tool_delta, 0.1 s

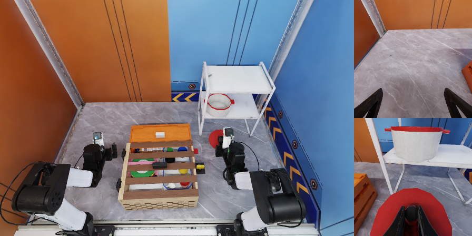R 213 760 528, -8 25 97, 100 -2 9, 20. L -375 810 521, -16 41 90, 99 9 14, 97. Camera 891, -1 76 65, 100 1 0

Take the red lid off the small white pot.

R488479505503505501493 L500500500
